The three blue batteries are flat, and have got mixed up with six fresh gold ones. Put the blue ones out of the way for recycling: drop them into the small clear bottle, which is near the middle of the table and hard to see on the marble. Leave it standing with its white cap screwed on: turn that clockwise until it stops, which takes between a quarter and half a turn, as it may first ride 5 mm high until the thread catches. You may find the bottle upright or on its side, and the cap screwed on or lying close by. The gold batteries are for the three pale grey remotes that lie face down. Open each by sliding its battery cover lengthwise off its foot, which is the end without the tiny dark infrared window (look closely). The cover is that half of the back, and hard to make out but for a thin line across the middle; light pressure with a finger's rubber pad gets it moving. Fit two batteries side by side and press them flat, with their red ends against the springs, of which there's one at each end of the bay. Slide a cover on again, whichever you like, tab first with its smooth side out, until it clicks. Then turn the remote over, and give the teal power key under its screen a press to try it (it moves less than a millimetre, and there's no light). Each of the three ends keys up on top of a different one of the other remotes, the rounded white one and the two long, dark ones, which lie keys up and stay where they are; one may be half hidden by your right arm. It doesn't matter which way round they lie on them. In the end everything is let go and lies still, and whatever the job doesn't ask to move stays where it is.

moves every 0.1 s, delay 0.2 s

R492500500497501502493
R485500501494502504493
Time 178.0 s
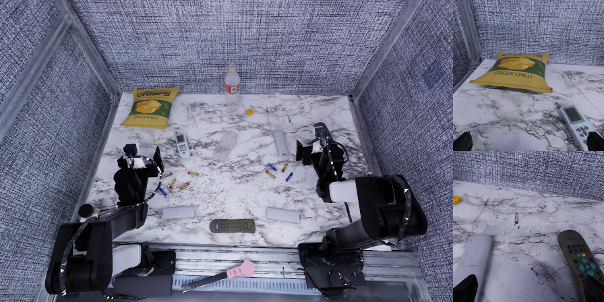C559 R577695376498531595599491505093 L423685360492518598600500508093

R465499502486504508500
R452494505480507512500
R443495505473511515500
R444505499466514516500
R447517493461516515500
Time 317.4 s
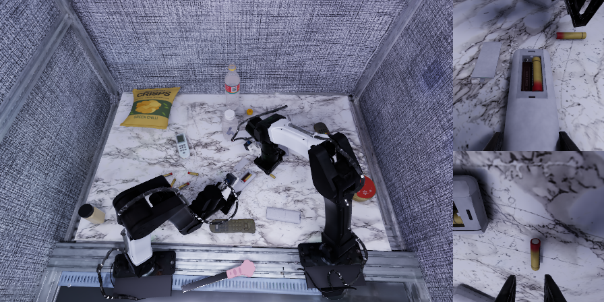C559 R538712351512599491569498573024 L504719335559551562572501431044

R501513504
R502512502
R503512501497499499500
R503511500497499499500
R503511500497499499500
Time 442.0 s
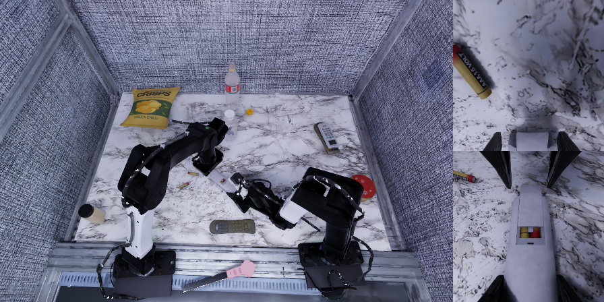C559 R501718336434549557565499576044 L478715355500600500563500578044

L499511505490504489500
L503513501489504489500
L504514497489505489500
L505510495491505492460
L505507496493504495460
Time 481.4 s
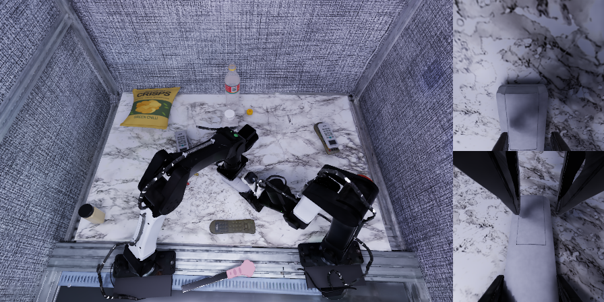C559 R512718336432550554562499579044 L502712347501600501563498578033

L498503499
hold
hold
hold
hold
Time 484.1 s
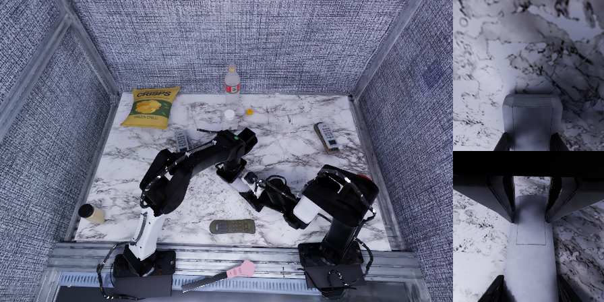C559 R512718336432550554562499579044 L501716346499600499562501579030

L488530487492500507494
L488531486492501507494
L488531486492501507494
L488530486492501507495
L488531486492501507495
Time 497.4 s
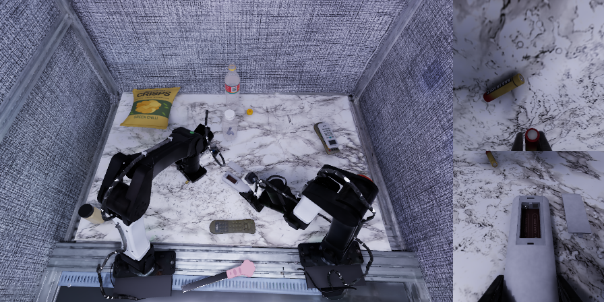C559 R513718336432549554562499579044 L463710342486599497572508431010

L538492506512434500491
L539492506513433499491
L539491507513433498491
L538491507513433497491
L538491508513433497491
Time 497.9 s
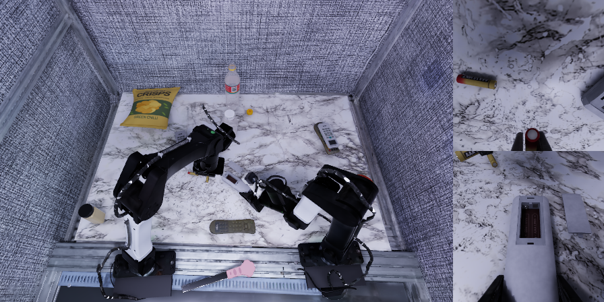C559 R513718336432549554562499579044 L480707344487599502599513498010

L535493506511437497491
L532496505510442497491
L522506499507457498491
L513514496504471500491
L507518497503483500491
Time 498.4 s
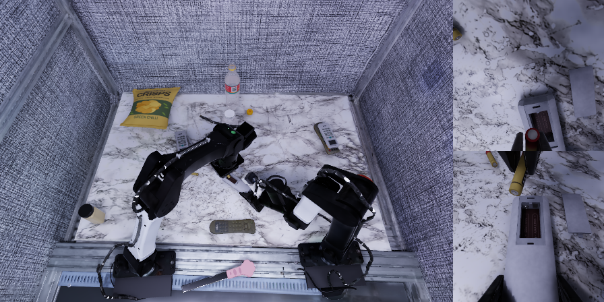C559 R513718336432549554562499579044 L496706348490599507576503565010

L503520499502490501491
L501514499502494501491
L502507500502497501491
L502502500502498501491
hold
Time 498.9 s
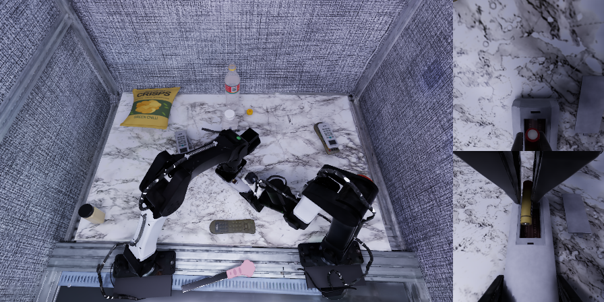C559 R513718336432549554562499579044 L498712347489599506563502578009

hold
hold
hold
hold
L499502500
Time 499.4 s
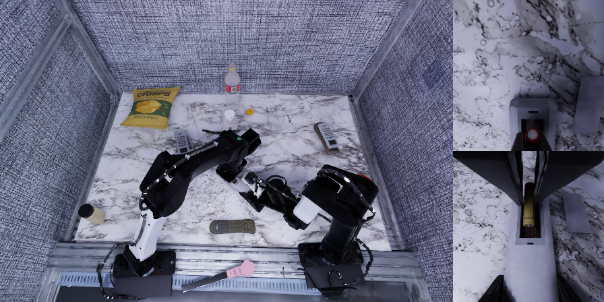C559 R513718336432549554562499579044 L499713347489599508562501578010

L499503500
L500505500
L500506500
L501506498
L501506497
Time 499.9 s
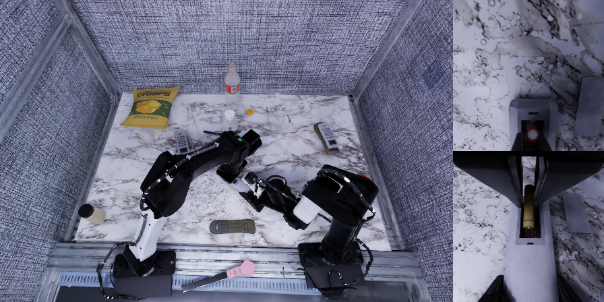C559 R513718336432549554562499579044 L499714347488599508562501579010

L502505496
L503504496
L502502497
L501501498
hold
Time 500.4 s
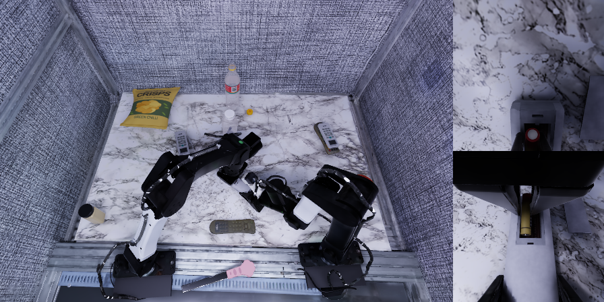C559 R513718336432549554562499579044 L499715346488599508562501579010

hold
hold
hold
L500499500500500499514
L501499500500500499509
L500498500500500500507
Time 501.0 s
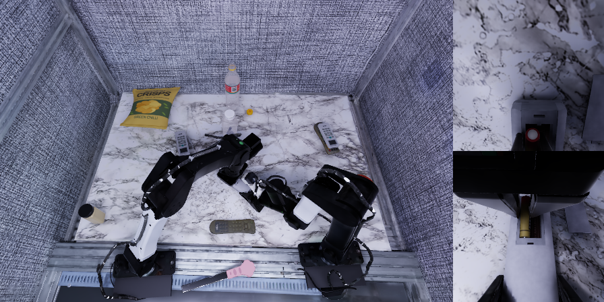C559 R513718336432549554562499579044 L499716345488599508562501579011

L499499498
L499498498
L499498498
L499498498
L499499498
L499499498
L499492499
L499486499
L497490500500500500482
L496496503501500499482
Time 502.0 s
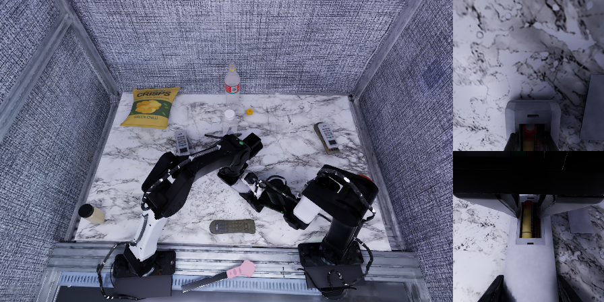C559 R512718336432549554561499579044 L499716346488599508561501579019

L499498506502500498495
L500498506502501498500
L502496506503501497500
L502496506503501497500
L503496506503501497500
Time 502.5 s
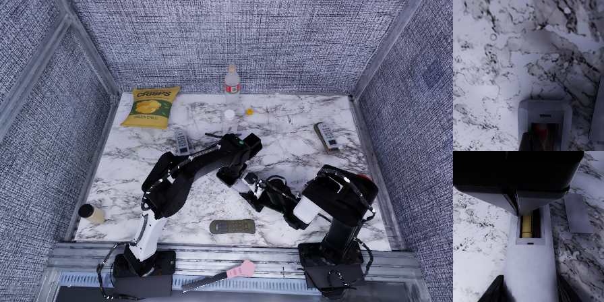C559 R512718336432549554561499579044 L498715344486599506561504579000

L503495507503501497500
L503495507503501497500
L502495505502501498500
L501495504
L501497503
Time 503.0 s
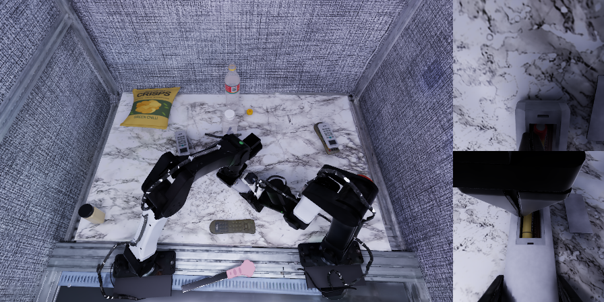C559 R512718336432549554561499579044 L498715345487599507562502578000

L500498502
L501499501
hold
L501501501
L501502501
L502503501
L502505500
L501509498
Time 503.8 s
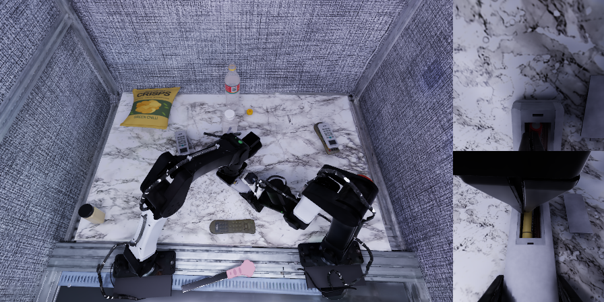C559 R512718336432549554561499579044 L498715346488599508562501578000

L500513496498499501500
L498517493496499502500
L497520492495499502500
L496525490494500503500
L495529488493500503500
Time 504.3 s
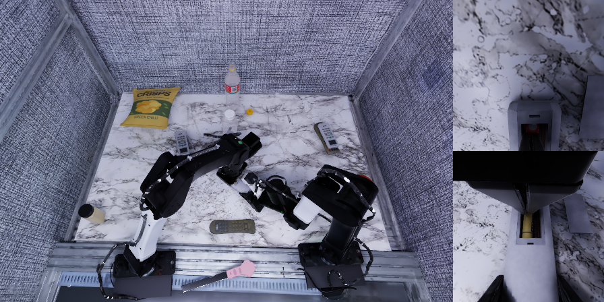C559 R512718336432549554561499579044 L499715346489599509562500578000

L494533486492499504500
L493537484490499505500
L493539483489499505500
L493542482489499505500
L492541482489499505500
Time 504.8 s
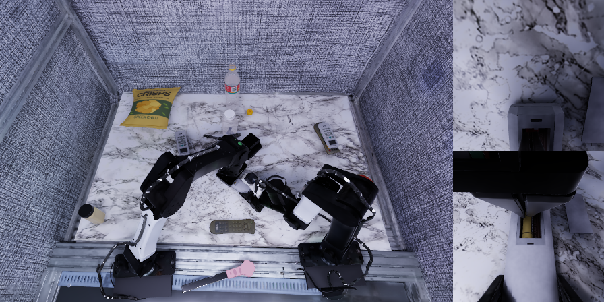C559 R512718336432549554561499579044 L499716346489599509562500578000

L492541482489499506500
L492541482489499506500
L492541482489499506500
L492541483489499506500
L492541483489499506500
L492541483489499506500
L492541482489499506500
L493533485490499505500
L494525487492500504500
L496511490494500503500
L497498493496500502500
L497487496497504501500
L496477499498507500500
L491478502497520500500
L484482502495532500500
L478490500493542501500
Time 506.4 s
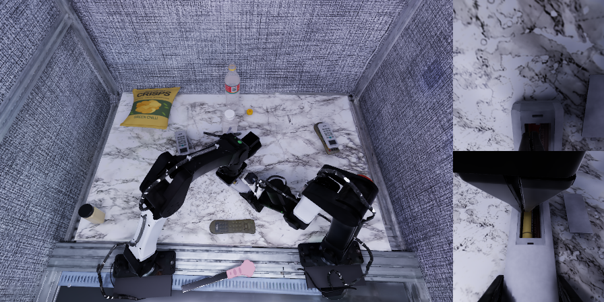C559 R512718336432549554561499579044 L498712346489599509567501574000

L476498497491547502500
L477503495490550502500
L479503496491552501500
L480501497492553500525
L481500498493553499525
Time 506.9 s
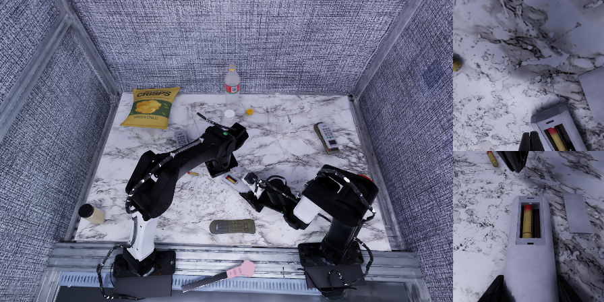C559 R512718336432549554561499579044 L488709348492599506595506531000

L483499500494553497517
L483500500494553497500
L483500500495553497500
L483500500495553496500
L483500500496553496500
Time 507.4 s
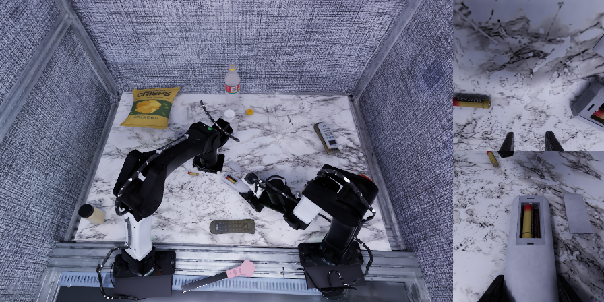C559 R512718336432549554561499579044 L479708349494600503597506476024

L484500500497553495500
L484500500498554495500
L485500500498554494500
L485500501499554494500
L486500502499553493500
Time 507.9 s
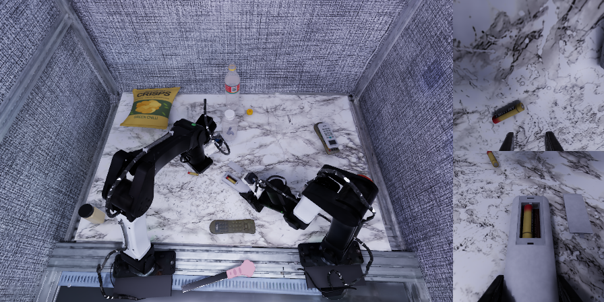C559 R512718336432549554561499579044 L469706349498600501566502425024

L486500501500554493500
L486500501500554493500
L489509499501549493500
L492518500501545493500
L499527499500532494500
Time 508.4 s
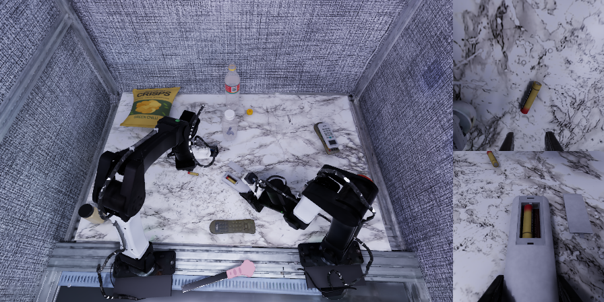C559 R512718336432549554561499579044 L459705352502600500511500401024

L505530501500520494500
L509529501500511495500
L509528500499506495500
L508523500497503496500
L508519499496502496500
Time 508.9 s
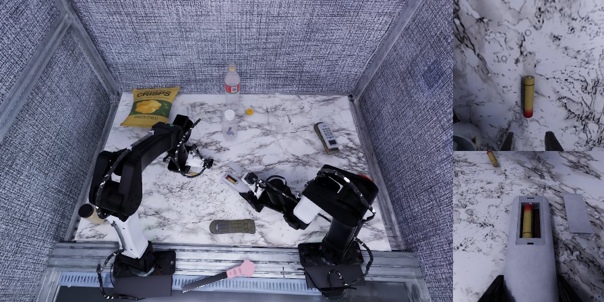C559 R512718336432549554561499579044 L455712352505600502479503402024

L508515498496501496500
L508513497496500496500
L507512496496500496500
L507513496496500496500
L506511496496500497500
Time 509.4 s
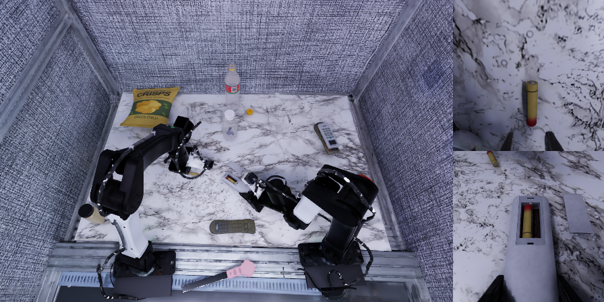C559 R512718336432549554561499579044 L456714353506600502478503403024

L504508496497500498500
L502504497
L501501498
hold
hold
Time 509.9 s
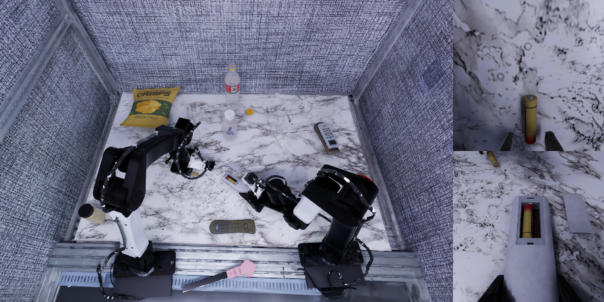C559 R512718336432549554561499579044 L457717352509600499478501402024

hold
L499502499
L499504500
L499506500
L500508501
L500508501
L500508502
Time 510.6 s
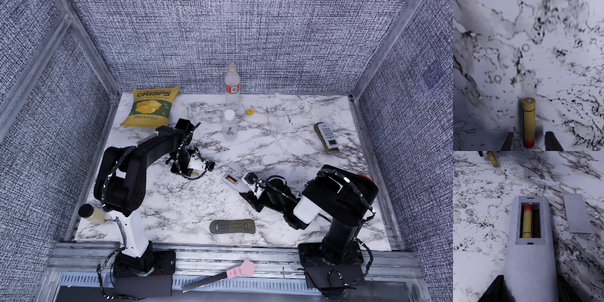C559 R512718336432549554561499579044 L457718352509600498478500402024

L500505502
L500502502
hold
hold
hold
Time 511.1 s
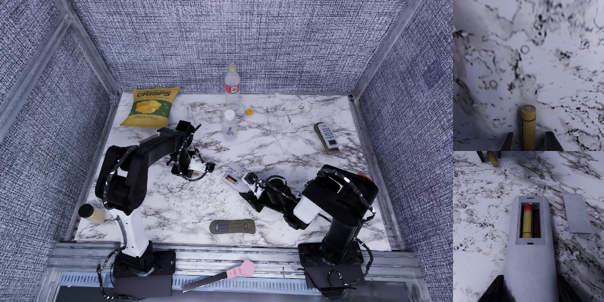C559 R512718336432549554561499579044 L457720352509600498478500402024

L499500501501499500476
L499500501501499500476
L500500500500499500491
L499500500500499500491
L499500500500499500491
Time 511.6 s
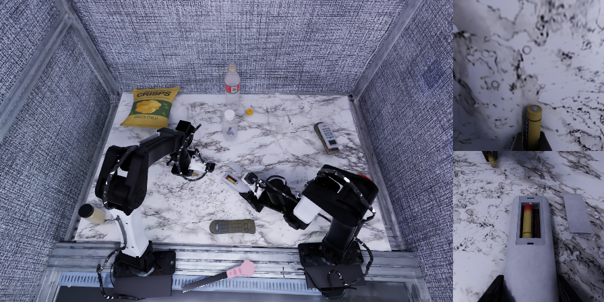C559 R512718336432549554561499579044 L457720352509600498478500402010

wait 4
L499492499
L499483499
L506469499499490500491
L512455498498480499491
L522455500498465499491
L529463498497455498491
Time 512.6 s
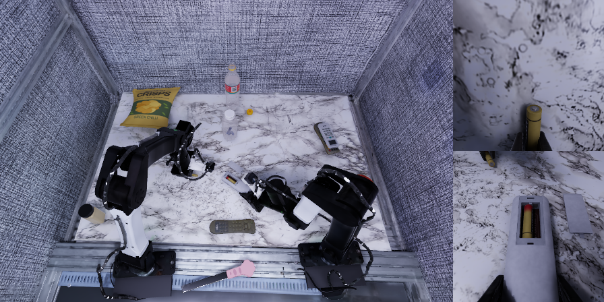C559 R512718336432549554561499579044 L457718351508600496484498401010

L534475493494448498491
L534482492492443497491
L533483495492441498491
L534485498492440498491
L535487498491439499491
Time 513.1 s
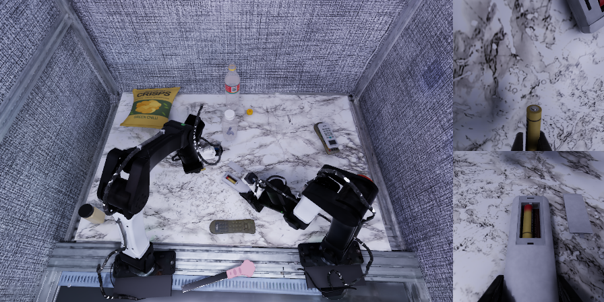C559 R512718336432549554561499579044 L469709349511599496544491411010

L535491497489439499491
L534492496488439500491
L533492496488439501491
L533491497488440501491
L533491497487440502491
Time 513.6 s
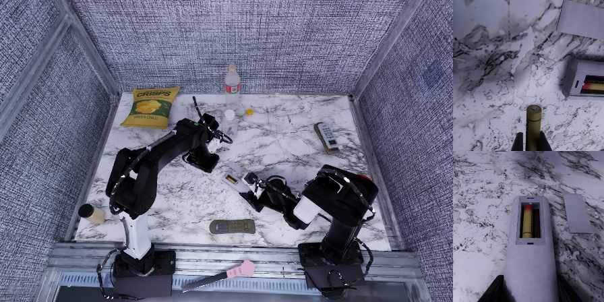C559 R512718336432549554561499579044 L482707348514599493592484464010

L533491497486440503491
L533491496486440504491
L532492495485440505491
L531492494485441505491
L528497494486448505491
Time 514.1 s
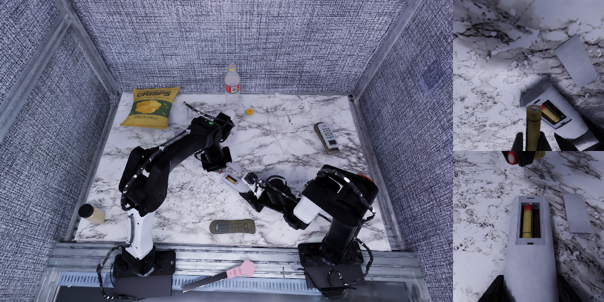C559 R512718336432549554561499579044 L495705347518598489592487536010

L524503493488455505491
L517510493491470505491
L513513494495482504491
L509509498498491502491
L506504500500495501491
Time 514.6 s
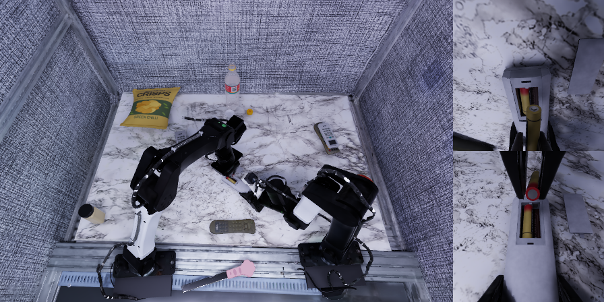C559 R512718336432549554561499579044 L502708345518597484564500577009

L503502500
L502502499
L502502498
L502502498
L501505498
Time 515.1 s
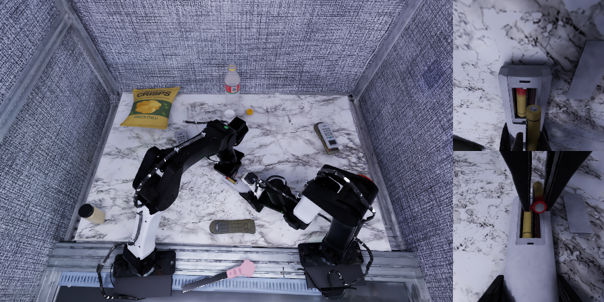C559 R512718336432549554561499579044 L504709345520597485560500580009

L501507499
L500509500
L499510501
L499508501
L499505501
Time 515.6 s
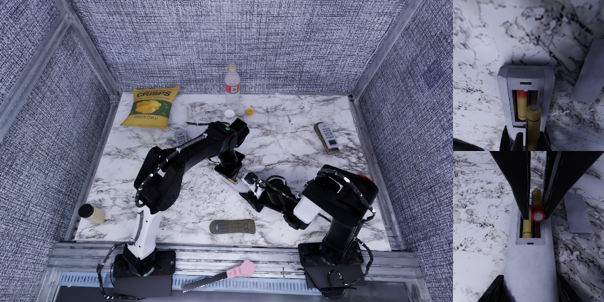C559 R512718336432549554561499579044 L504710344519597485561501580009

L500502502
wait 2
L499502501
L499505501
L498506501
L497508500
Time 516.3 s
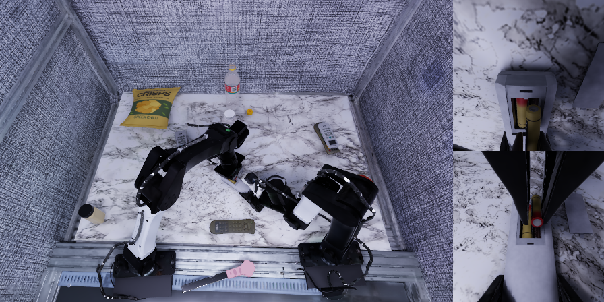C559 R512718336432549554561499579044 L504712345519597485561501580009

L496508501
L495507502500501502491
L494507502
L492507502500501503491
L491507502500501503492
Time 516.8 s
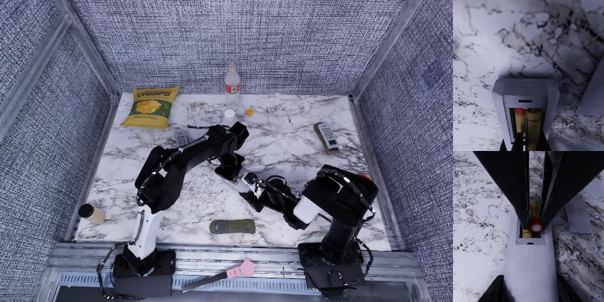C559 R512718336432549554561499579044 L504715344519597485561501580009

L491508501500501504491
L491508501500501504492
L491508501500501504492
L491507501500501504492
L491507501500501504491
L491505501500501503492
L491504501500500503492
L491504501500500503492
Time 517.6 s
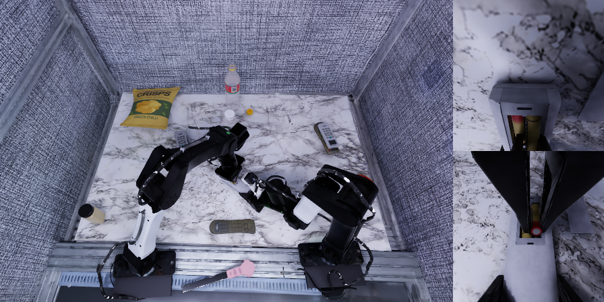C559 R512718336432549554561499579044 L504716344519597484561501579009

L492504501500500503492
L493502501
L495501502500500502492
L497499502500499501492
L499497502501499500492
L498497502501499500514
L498497502501499500509
L498498502501499500507
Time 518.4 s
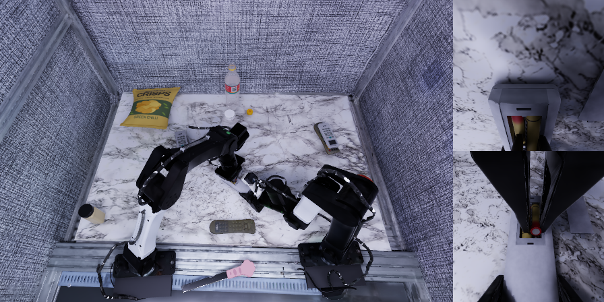C559 R512718336432549554561499579044 L504716344518597484562501578010

L501496504
L501496503
L501496503
L501497503
L501497503
L501497503
L501493503
L501488503
L503488502
L504487502
L506489500501500499482
L508492498501500498482
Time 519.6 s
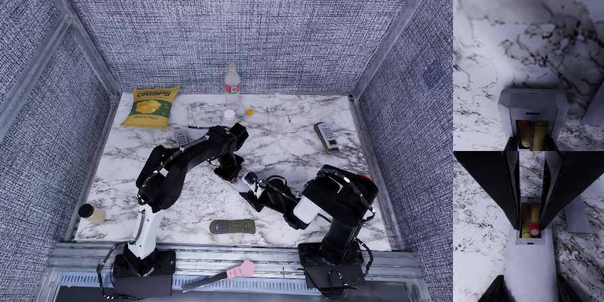C559 R513718336432549554562499578044 L503716344517597484562502579019

L508492496500500498491
L508492496500500498491
L508492496500500498491
L508492496
L508492496
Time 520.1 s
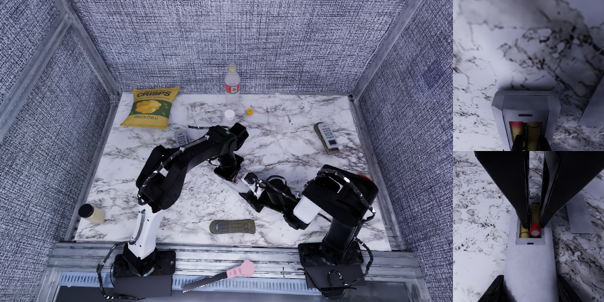C559 R512718336431549554561499579044 L503716345517597485561501579010

L508492496
L506492497
L505492498
L505492498
L505492498
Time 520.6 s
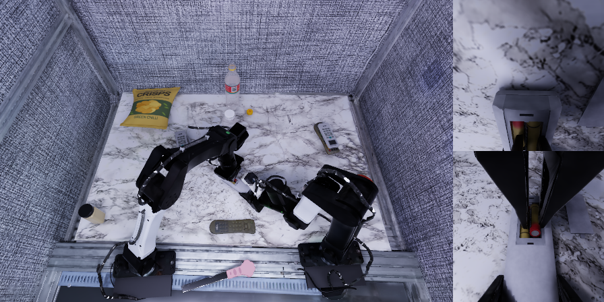C559 R512718336432549554561499579044 L503716345517597485560502580010

L504493499
L502495500
L501497500
hold
hold
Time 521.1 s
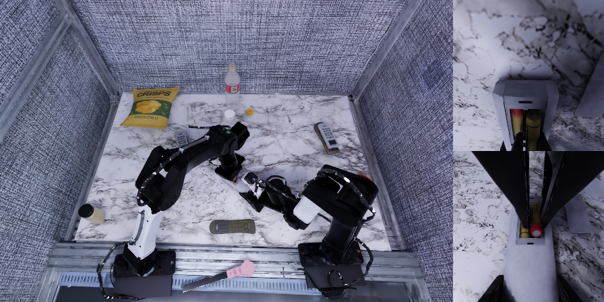C559 R512718336432549554562499579044 L504714345518597486561500579009

hold
hold
hold
L499502501
L497503502
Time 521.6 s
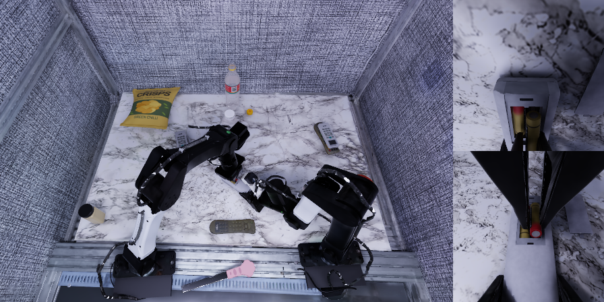C559 R512718336432549554562499579044 L504714344518597486561501579009

L496504503
L496505503
L494506504
L493506505
L494506504
L495506503
L497506502
L497506501
L497506501
L497506501
L497506501
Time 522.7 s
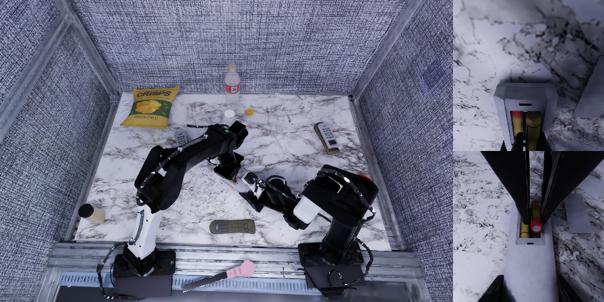C559 R512718336432549554562499579044 L503714345518597486561500580009

L498506501
L498506500
L498505500
L499505500
L498504501
